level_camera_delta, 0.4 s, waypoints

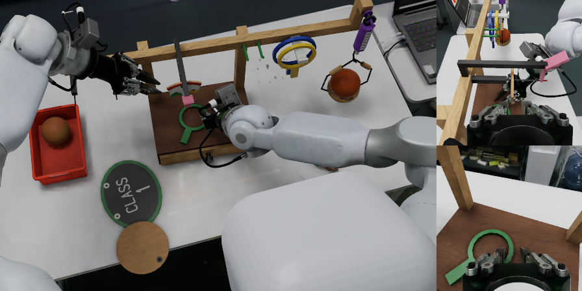R -27 1233 700, -33 75 57, 86 -1 50, 26. L -134 1010 634, 70 71 11, 20 -4 -98, 23. Camera 1314, 0 90 44, 100 0 0

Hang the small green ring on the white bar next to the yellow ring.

R496506503500500501474 L500500500500500500499
